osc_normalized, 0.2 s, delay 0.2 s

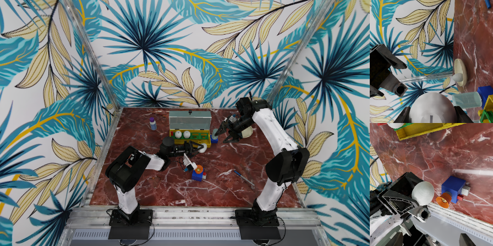R 316 -133 239, -12 64 -76, -28 -76 -59, 58. L 294 -37 166, 16 -99 -5, 10 7 -99, 44. Camera -106 55 889, 62 -1 -78, 0 -100 1

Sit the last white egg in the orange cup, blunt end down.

[-0.117, 0.112, 0.010, -0.021, 0.164, -0.079, -0.26, -0.129, 0.003, 0.096, -0.059, -0.204, -0.077, 0.13]
